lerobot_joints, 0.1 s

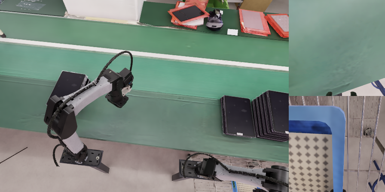R joints -110 123 61 -32 -4 -20, -96 -610 -85, 9 4 -100, -100 0 -9, 7. L joints -32 98 83 -75 0 -4, 261 146 135, 0 1 -100, -47 -88 -1, 20. Camera -120 -15 931, 49 3 -87, 10 -99 2
{"right_j1.pos": -110.1, "right_j2.pos": 122.7, "right_j3.pos": 60.8, "right_j4.pos": -31.9, "right_j5.pos": -4.0, "right_j6.pos": -20.3, "right_grip.pos": 7, "left_j1.pos": -32.2, "left_j2.pos": 98.1, "left_j3.pos": 82.7, "left_j4.pos": -74.9, "left_j5.pos": -0.4, "left_j6.pos": -4.2, "left_grip.pos": 21}

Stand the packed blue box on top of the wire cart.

{"right_j1.pos": -111.3, "right_j2.pos": 124.6, "right_j3.pos": 62.7, "right_j4.pos": -30.8, "right_j5.pos": -5.9, "right_j6.pos": -22.1, "right_grip.pos": 0, "left_j1.pos": -32.2, "left_j2.pos": 98.1, "left_j3.pos": 82.7, "left_j4.pos": -74.9, "left_j5.pos": -0.4, "left_j6.pos": -4.2, "left_grip.pos": 21}
